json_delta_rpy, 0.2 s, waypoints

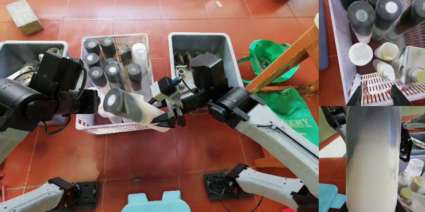R 191 6 310, -21 94 -25, 97 18 -15, 46. L 273 184 247, 43 -10 -90, -8 -99 8, 47. Camera 45 -1 717, 39 -6 -92, -6 -100 4

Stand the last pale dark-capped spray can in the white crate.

{"right": {"position": {"x": 0.4, "y": -0.3, "z": 39.0}, "rotation": {"roll": 6.2, "pitch": -2.6, "yaw": 2.7}, "grip": 0.00}, "left": {"position": {"x": -13.2, "y": 1.9, "z": 37.1}, "rotation": {"roll": -4.3, "pitch": -1.0, "yaw": -9.7}, "grip": 0.93}}
